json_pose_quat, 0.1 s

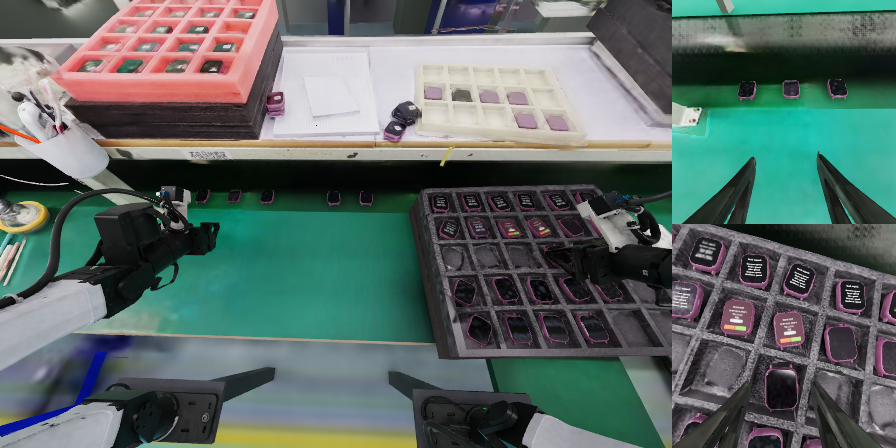R 308 -493 126, 55 10 -83, 27 -96 6, 60. L 371 305 79, 75 1 -66, 2 -100 0, 60. Camera 119 -40 565, 48 3 -88, 3 -100 -2
{"right": {"position": [0.308, -0.493, 0.126], "rotation": [0.010, -0.946, -0.142, -0.292], "gripper": 0.060}, "left": {"position": [0.371, 0.305, 0.079], "rotation": [0.004, -0.910, -0.008, -0.414], "gripper": 0.060}}

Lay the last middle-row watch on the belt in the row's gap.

{"right": {"position": [0.317, -0.492, 0.131], "rotation": [0.024, -0.939, -0.147, -0.311]}, "left": {"rotation": [0.004, -0.911, -0.008, -0.413]}}
